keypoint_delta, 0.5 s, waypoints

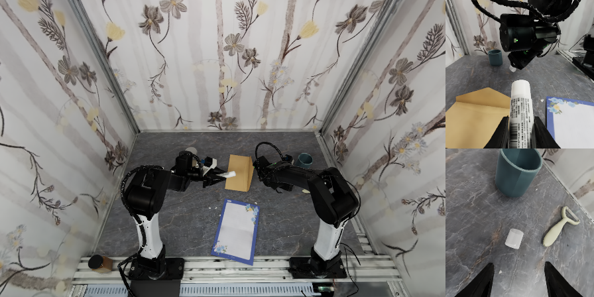R 310 826 488, 64 67 38, 71 -33 -62, 51. L 2 766 476, 99 13 1, 2 0 -100, 24. Camera 900, 0 77 64, 100 0 0

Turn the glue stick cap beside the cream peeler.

R498522495523453534503500494 L500500500500500524501500475
